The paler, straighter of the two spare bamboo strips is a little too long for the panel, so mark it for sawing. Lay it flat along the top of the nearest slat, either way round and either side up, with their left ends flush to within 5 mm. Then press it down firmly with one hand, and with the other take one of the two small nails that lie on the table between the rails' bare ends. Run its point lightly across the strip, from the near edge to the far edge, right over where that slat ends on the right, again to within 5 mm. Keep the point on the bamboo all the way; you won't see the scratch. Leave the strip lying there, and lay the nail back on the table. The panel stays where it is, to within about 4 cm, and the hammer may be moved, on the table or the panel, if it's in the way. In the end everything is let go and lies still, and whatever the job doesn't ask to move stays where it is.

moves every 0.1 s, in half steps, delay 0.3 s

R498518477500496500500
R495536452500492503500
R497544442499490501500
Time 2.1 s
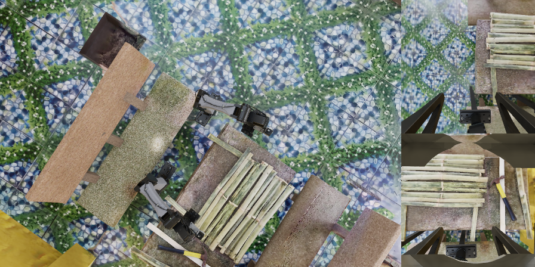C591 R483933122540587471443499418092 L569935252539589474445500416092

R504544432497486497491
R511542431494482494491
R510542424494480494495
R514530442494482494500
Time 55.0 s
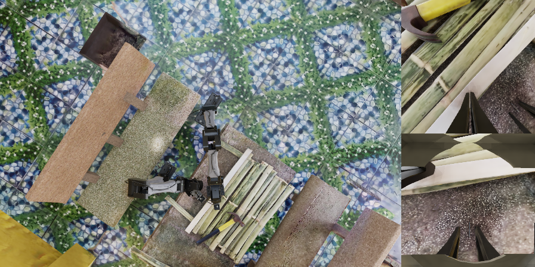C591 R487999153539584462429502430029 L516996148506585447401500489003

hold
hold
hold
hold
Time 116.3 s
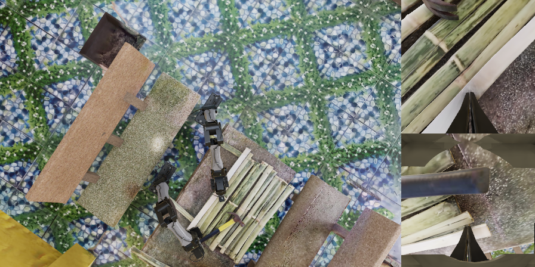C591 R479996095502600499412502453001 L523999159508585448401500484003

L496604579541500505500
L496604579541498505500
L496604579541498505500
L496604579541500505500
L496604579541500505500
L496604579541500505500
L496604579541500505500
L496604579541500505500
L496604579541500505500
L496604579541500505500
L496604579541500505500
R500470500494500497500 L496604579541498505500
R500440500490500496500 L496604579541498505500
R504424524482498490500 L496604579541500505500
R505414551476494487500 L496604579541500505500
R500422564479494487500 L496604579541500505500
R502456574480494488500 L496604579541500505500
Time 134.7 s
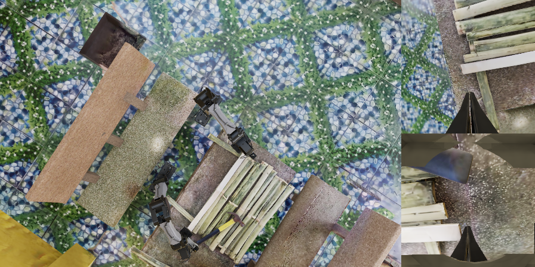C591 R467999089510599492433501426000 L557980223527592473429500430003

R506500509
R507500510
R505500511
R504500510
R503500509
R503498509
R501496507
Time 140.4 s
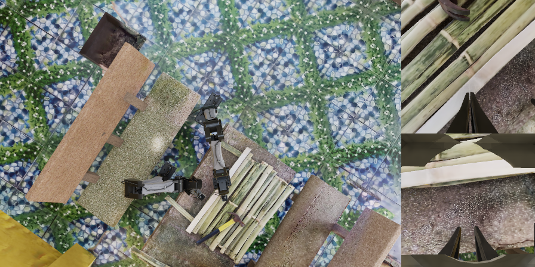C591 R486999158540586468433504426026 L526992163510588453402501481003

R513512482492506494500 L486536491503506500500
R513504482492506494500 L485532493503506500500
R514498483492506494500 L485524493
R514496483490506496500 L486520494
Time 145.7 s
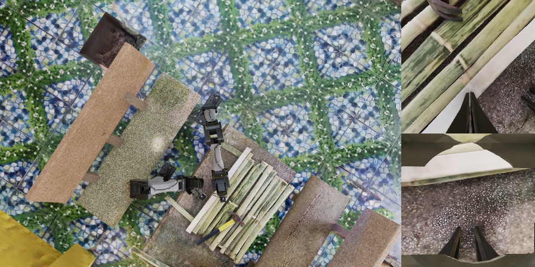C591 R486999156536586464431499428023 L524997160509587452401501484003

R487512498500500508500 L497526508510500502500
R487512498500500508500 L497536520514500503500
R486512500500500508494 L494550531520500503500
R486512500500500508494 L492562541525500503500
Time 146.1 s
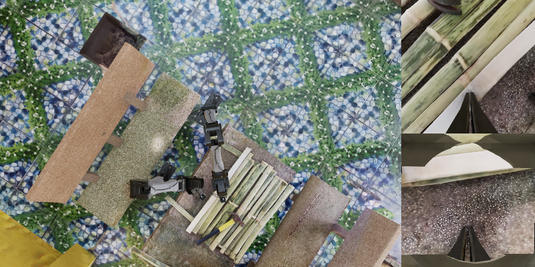C591 R487999156537586464431499428007 L524999160509588453401501484003

R486512500500500508500 L491580556532500505500
R487512498500500508500 L489598569540500506500
R487482498500500508500 L489596569538500505500
R486452500500500508500 L489596566538500505500
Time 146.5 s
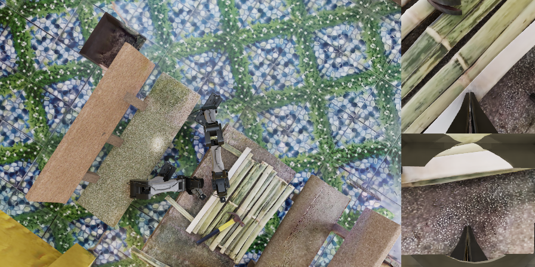C591 R487999156537586464431499428001 L524999159509588453401501484003

R489450500500500508500 L489594566538500505500
R490430490503504506500 L489594566538500505500
R478428483505506511500 L489594566538500505500
R471428481507506516500 L490594565537500506500
R457446464512508519500 L489594563537500506500
R440472450518510527500 L489594563537500506500
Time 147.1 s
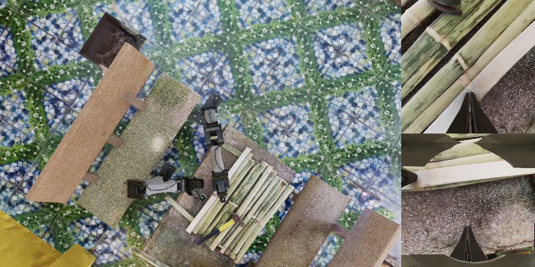C591 R486999156536586464430499428001 L524999159509588453401501484003

R430490445522510531500 L489594566537500506500
R434490449525506532500 L489594566537500506500
R440488452528502529500 L489594566537500506500
R444490454526502527500 L489594566538500505500
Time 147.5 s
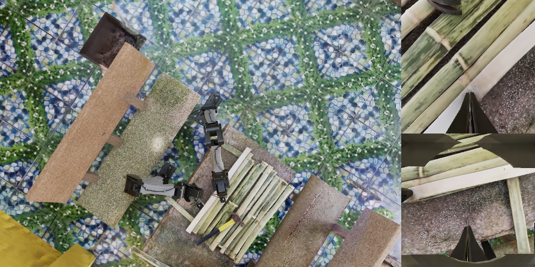C591 R481991148527590465422499437001 L524999159509588453401501484003

R444490454528502526500 L489594566538500505500
R446490455529502525500 L489594566538500505500
R448488455529502525500 L490594565537500506500
R447488454531502523500 L489594563537500506500
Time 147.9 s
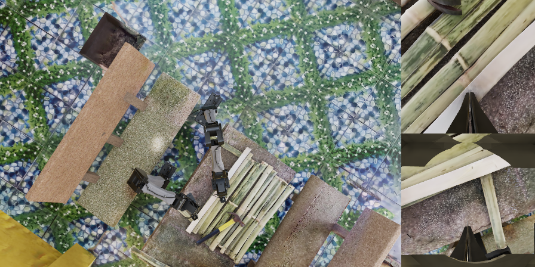C591 R472989137513595472416496446001 L524999159509588453401501484003

R446488455531504523500 L489594563537500506500
R446488455529506522500 L488594565537500506500
R463494450529504516500 L489594566535500505500
R477498447528502512500 L489594566532500505500
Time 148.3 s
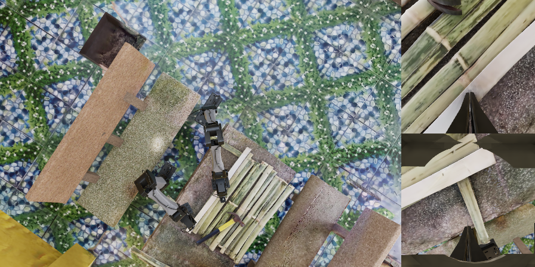C591 R464987126501598483412492454001 L524999159509588453401501484003

R489502460524500507500 L489596569532500505500
R506506475518496499500 L488596571532500505500
R517506486514494495500 L488596571532500505500
R524508488511494492500 L489596572532500505500
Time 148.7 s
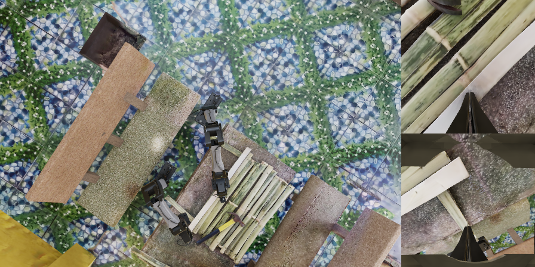C591 R459987115492599492409490459001 L524999159509588453401501484003

R520506489510496493500 L489596572532500505500
R520504486507496493500 L489596572532500505500
R523502483506496492500 L489596572532500505500
R524502479504496490500 L489596572534500506500
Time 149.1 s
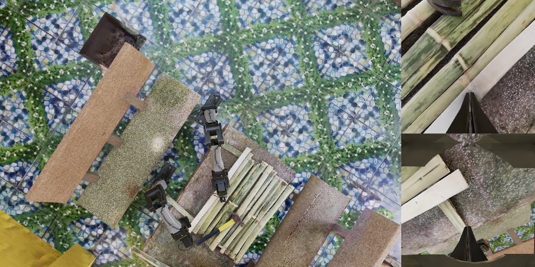C591 R461989111493600496409492459001 L524999159509587451401501484003

R523504481504496490500 L487598573535500505500
R523504481503496492500 L487598573535500505500
R523504481503496492500 L487598573535500505500
R523504481503496492500 L487598573534500506500
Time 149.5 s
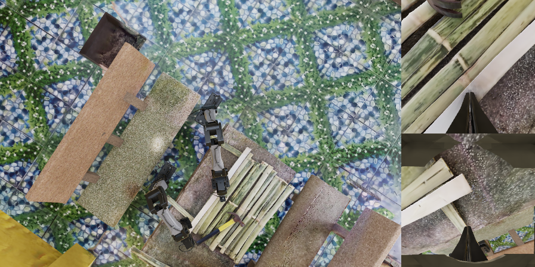C591 R463990110495600498409494458001 L524999159509586450401501484003

R520502483503496492500 L487598573535500505500
R516500488504496493500 L487598573535500505500
R511498492503496494500 L487598573537500506500
R510498493504496496500 L487598573537500506500
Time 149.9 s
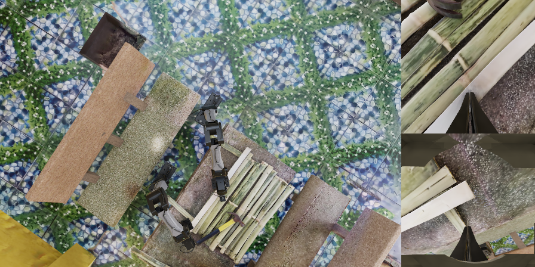C591 R465991108497600498409496458001 L524999159509586449401501484003

R509498494504496496500 L487598573537500506500
R509498494504496496500 L487598573537500506500
R509498494504496496500 L487598573537500506500
R509498494504496496500 L487598573537500506500
R509498494504496496500 L487598573537500506500
R506500494 L487598573537500506500
L487598573537500506500
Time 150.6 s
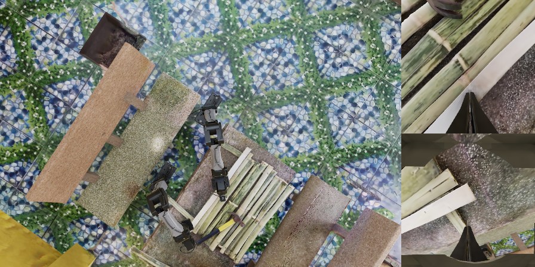C591 R466991108498600498409497458001 L524999159509585449401501484003

L487598573537500506500
L487598573537500506500
L487598573537500506500
R504502496 L487600576538500505500
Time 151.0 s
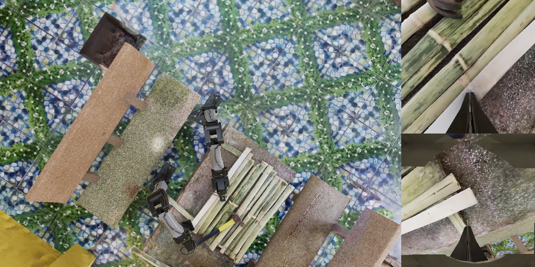C591 R467991106500600498410499456001 L524999159509585449401501484003

R511502492 L486604580540500506500
R511502495 L487604579540500506500
R513502496500498500500 L487604579540500506500
R514502497 L486604580540500506500
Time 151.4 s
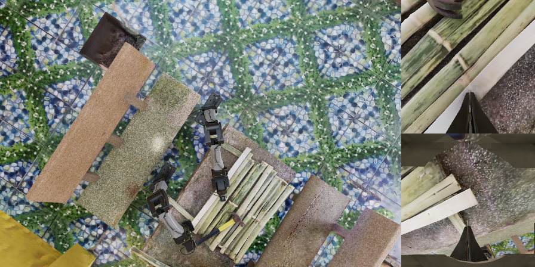C591 R467991106500600499410499456001 L524999159509585449401501484003

R517502495 L487604579540500506500
R518504493500496500500 L487604579540500506500
R520504495 L487604579540500506500
R520504495 L486604580540500506500
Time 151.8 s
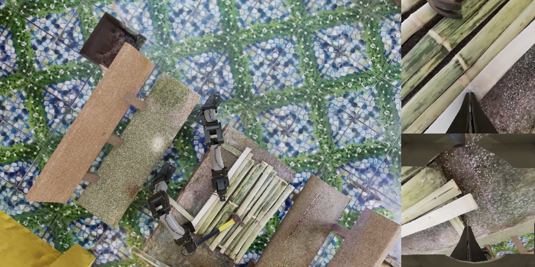C591 R468991104500600499410499456001 L524999159509585449401501484003

R516502499 L487604579540500506500
R511500500 L487604579540500506500
R508500503 L487604579540500506500
R508500503 L486604580540500506500
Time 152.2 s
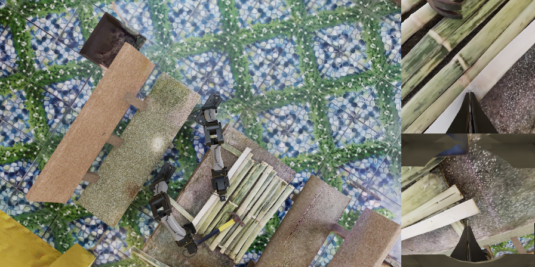C591 R470992103500600499410499456001 L524999159509585449401501484003

R508500503 L487604579540500506500
R508500503 L487604579541500505500
R508500503 L487604579541500505500
R510500504 L487604579541500505500
R508502503 L487604579541500505500
R507502504 L487604579541500505500
R506500503 L487604579541500505500
R504500501 L487604579541500505500
R504500501 L486604580541500505500
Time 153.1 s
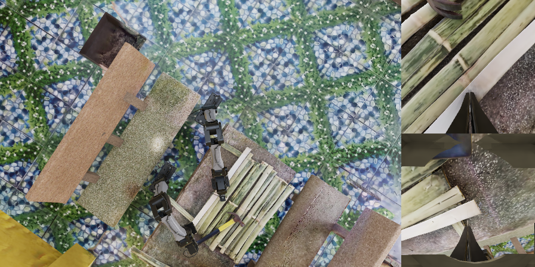C591 R470992103500600499411499455001 L524999159509585448401501484003

R506500503 L486604580541500505500
R504500501 L487604579541500505500
R504500501 L487604579540500506500
R506500503 L487604579541500505500
R506500503 L486604580541500505500
R504500501 L487604579541500505500
R504500501 L487604579541500505500
R506500503 L487604579541500505500
R506500503 L487604579541500505500
R506500503 L487604579541500505500
R504500501 L487604579541500505500
R504500501 L487604579541500505500
R504500501 L487604579541500505500
L486604580541500505500
R501502501 L487604579541500505500
R499504501501500501500 L487604579541500505500
R499506501 L487604579541500505500
R499508501503500503500 L487604579541500505500
R499508501 L487604579540500506500
R499508501 L487604579541500505500
R499508501503500503500 L487604579541500505500
R499508501 L487604579541500505500
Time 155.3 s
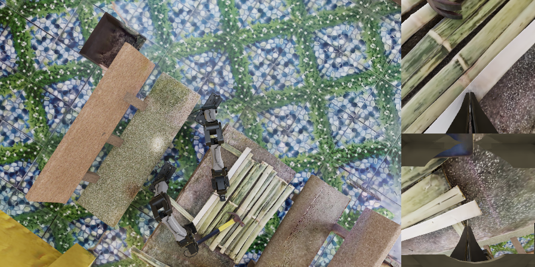C591 R471993103500600500411499455001 L524999159509585448401501484003

R497510503 L487604579541500505500
R497508503503500503500 L487604579541500505500
R500500500500500500500 L487604579541500505500
L487604579540500506500
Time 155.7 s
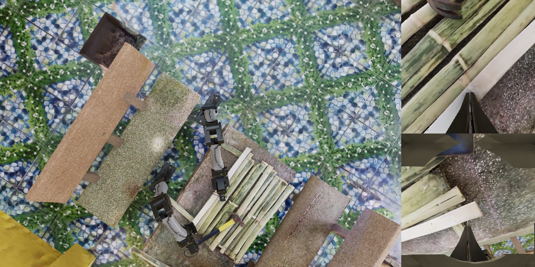C591 R471994103499600501411499455001 L524999159509585448401501484003

L487604579541500505500
L487604579541500505500
R507502496 L487604579541500505500
R513506490499498499500 L487604579541500505500
R517506489 L487604579541500505500
R519508490499496499500 L487604579541500505500
R517508492 L487604579541500505500
R516512493 L487604579540500506500
R516512493 L487604579541500505500
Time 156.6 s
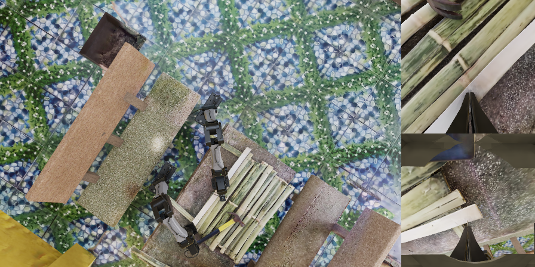C591 R471994102499600500411499454001 L524999159509585448401501484003

R516510493 L487604579541500505500
R518508493499496499500 L487604579541500505500
R518508493 L487604579540500506500
R518506493 L487604579540500506500
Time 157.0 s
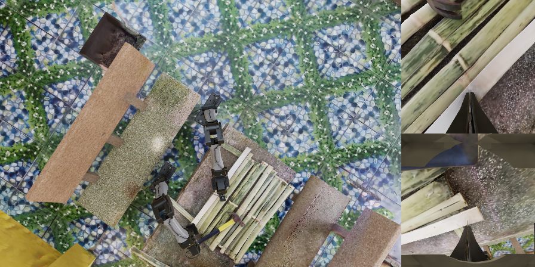C591 R473994100499600501411499454001 L524999159509585448401501484003

R517506492 L489604580541500505500
R517506492499496499500 L487604579541500505500
R516506493 L489604580541500505500
R514506495 L489604580540500506500
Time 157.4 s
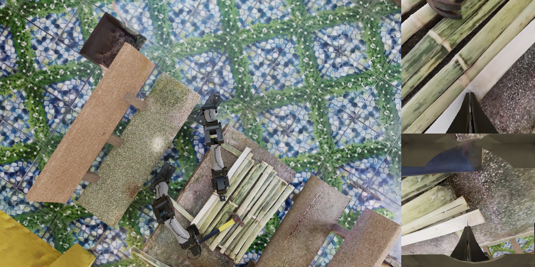C591 R474994099499600500412499453001 L524999159509585448401501484003

R516506493 L487604579540500506500
R516506493 L487604579541500505500
R514506495499496499500 L487604579542500506500
R511506497 L489604580542500506500
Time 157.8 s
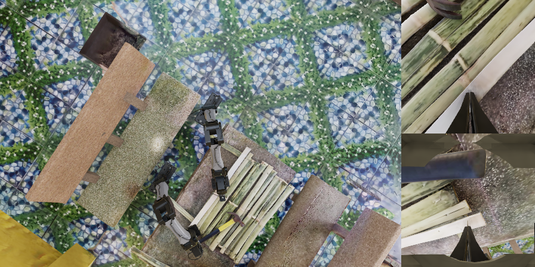C591 R476994098500600499412500452001 L524999159509585448401501484003

R507506499 L487604579540500506500
R504510499 L489602578540500506500
R504512499 L489604578540500506500
R500500500500500500500 L487604579541500505500
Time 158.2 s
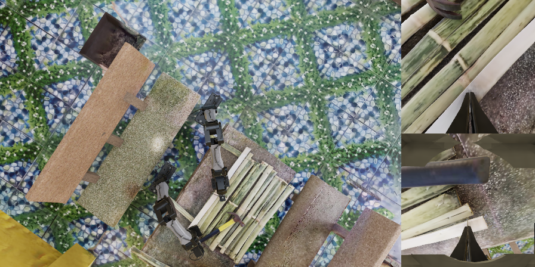C591 R478994097500600499413500451001 L524999159509585448401501484003

R500500500 L487604579542500506500
L489604580542500506500
L487604579540500506500
L489602578540500506500
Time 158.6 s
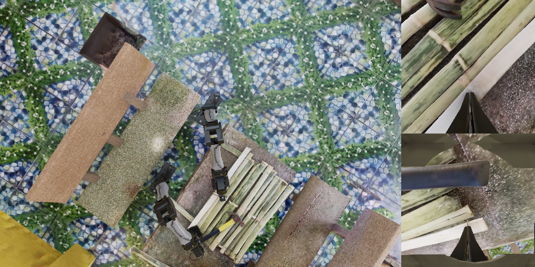C591 R478994097501600498413500451001 L524999159509585448401501484003

L489604578540500506500
L487604579542500506500
L487604579542500506500
L487604579540500506500
L489602578540500506500
L489604578540500506500
L487604579542500506500
R500470500494500497500 L487604579542500506500
R500440500489500494500 L487604579540500506500
R500442500490500496500 L489602578540500506500
R501432530486496491500 L489604578540500506500
R500428561482494487500 L487604579542500506500
